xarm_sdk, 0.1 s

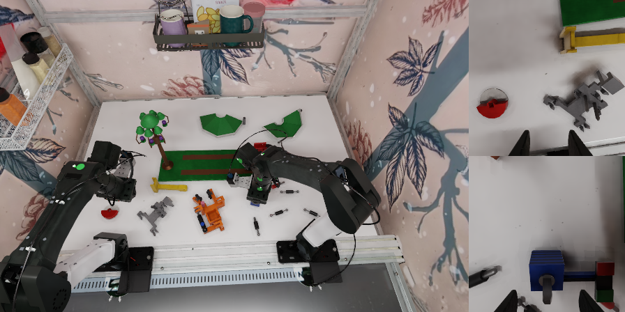R 189 -150 60, 3 5 -100, 95 -30 2, 54. L 176 275 141, 25 -5 -97, -17 -98 0, 35. Camera -193 -48 893, 55 -3 -83, -4 -100 0
right.set_servo_cartesian([189.5, -150.0, 59.9, 179.0, -3.1, 72.7])
right.set_gripper_position(481)
left.set_servo_cartesian([176.5, 275.0, 141.3, 179.9, -14.6, -10.0])
left.set_gripper_position(311)

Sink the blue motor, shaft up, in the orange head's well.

right.set_servo_cartesian([188.9, -150.6, 45.7, 180.3, -1.1, 72.2])
right.set_gripper_position(485)
left.set_servo_cartesian([176.4, 274.7, 141.3, 179.9, -14.6, -10.0])
left.set_gripper_position(314)
